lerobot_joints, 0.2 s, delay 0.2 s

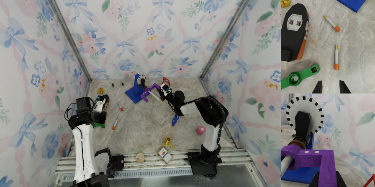R joints 23 115 50 65 -13 -16, 468 -62 168, 80 60 0, 58 -77 27, 20. L joints 17 53 57 -63 17 26, 228 324 213, 54 -14 -83, -24 -97 1, 24. Camera -123 113 859, 62 -3 -78, -5 -100 1
{"right_j1.pos": 23.1, "right_j2.pos": 115.0, "right_j3.pos": 49.6, "right_j4.pos": 65.3, "right_j5.pos": -13.3, "right_j6.pos": -16.0, "right_grip.pos": 21, "left_j1.pos": 17.3, "left_j2.pos": 53.5, "left_j3.pos": 56.7, "left_j4.pos": -63.1, "left_j5.pos": 17.1, "left_j6.pos": 25.7, "left_grip.pos": 25}

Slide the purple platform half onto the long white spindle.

{"right_j1.pos": 23.3, "right_j2.pos": 115.1, "right_j3.pos": 50.0, "right_j4.pos": 64.5, "right_j5.pos": -14.0, "right_j6.pos": -15.6, "right_grip.pos": 0, "left_j1.pos": 17.3, "left_j2.pos": 53.5, "left_j3.pos": 56.7, "left_j4.pos": -63.1, "left_j5.pos": 17.1, "left_j6.pos": 25.7, "left_grip.pos": 25}
